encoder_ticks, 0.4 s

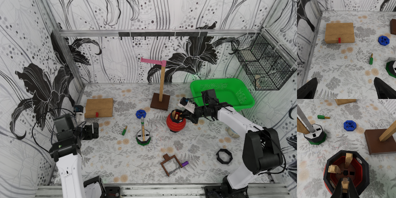R joints 12 94 67 -30 -39 -46, 361 -121 154, 28 70 -66, 94 -35 1, 10. L joints 22 48 54 -51 17 15, 245 357 240, 74 0 -67, 0 -100 0, 91. Camera -143 68 919, 63 0 -78, -1 -100 0
2180,3117,2807,1702,1603,1528,10,2296,2599,2660,1470,2247,2219,91

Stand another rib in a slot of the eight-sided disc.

2202,3128,2874,1651,1597,1549,0,2296,2599,2660,1470,2247,2219,91
